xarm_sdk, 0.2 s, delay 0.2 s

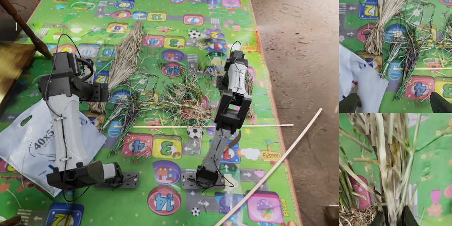R 457 -329 104, 19 -3 -98, -13 -99 1, 24. L 277 247 319, 47 1 -88, 0 -100 -1, 92. Camera -117 -45 915, 47 0 -88, 1 -100 0
right.set_servo_cartesian([457.0, -328.7, 104.0, 179.5, -10.9, -7.3])
right.set_gripper_position(226)
left.set_servo_cartesian([276.6, 247.0, 318.5, -179.4, -28.2, -0.5])
left.set_gripper_position(850)

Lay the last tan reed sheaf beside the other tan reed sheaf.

right.set_servo_cartesian([477.0, -376.3, 73.9, 180.2, -17.0, -4.2])
right.set_gripper_position(0)
left.set_servo_cartesian([276.6, 247.0, 318.5, -179.3, -28.2, -0.5])
